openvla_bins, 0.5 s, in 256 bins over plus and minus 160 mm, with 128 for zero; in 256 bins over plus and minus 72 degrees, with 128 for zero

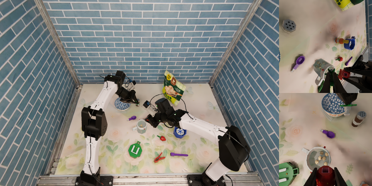R 50 156 874, -58 19 79, 59 -56 58, 28. L -20 58 908, 66 51 55, 70 -15 -70, 6. Camera 916, 1 -63 -77

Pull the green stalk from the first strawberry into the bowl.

101 121 123 108 159 106 74 77 116 195 144 86 151 9
